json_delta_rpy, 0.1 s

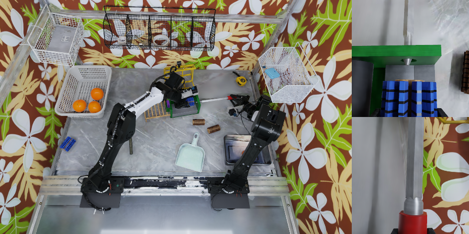R 487 -377 69, 72 66 -20, 23 5 97, 24. L 433 -108 99, 20 -60 -77, -98 -19 -11, 48. Camera -161 -26 981, 49 -2 -87, 0 -100 2

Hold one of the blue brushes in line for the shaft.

{"right": {"grip": 0.19}, "left": {"position": {"x": 0.6, "y": -0.7, "z": -2.9}, "grip": 0.04}}
